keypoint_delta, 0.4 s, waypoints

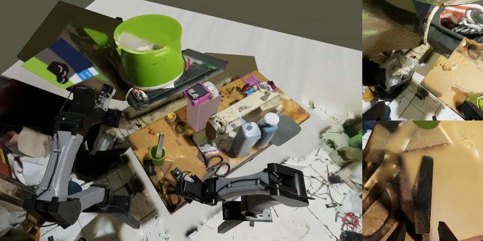R 17 942 278, -35 82 45, 67 -12 74, 39. L -284 684 498, 17 72 67, 94 8 -33, 92. Camera 993, 0 83 56, 100 0 0

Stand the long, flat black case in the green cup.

R501532501501504496506501502 L500500500504501498496500501
